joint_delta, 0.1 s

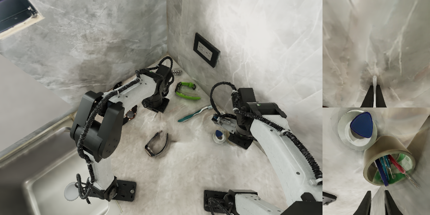R joints 5 82 55 -65 16 -54, 227 -258 84, -1 -29 -96, 86 -48 14, 20. L joints -23 118 82 -55 0 -3, 345 84 13, -1 0 -100, -34 -94 0, 4. Camera 60 -5 717, 39 9 -92, 10 -99 -6

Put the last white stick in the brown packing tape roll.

R495470552401486510501 L487473538429513506497
